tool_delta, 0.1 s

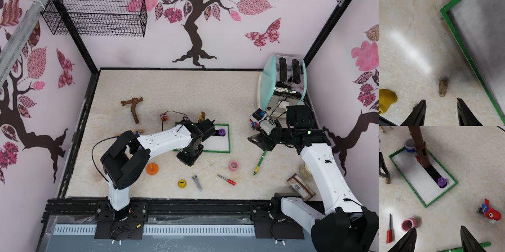R 255 740 378, -51 75 43, 65 0 76, 56. L 8 875 326, 1 100 -2, 59 1 80, 40. Camera 918, 0 87 49, 100 0 0

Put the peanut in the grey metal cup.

R500500500500500500501 L499501520502498502499
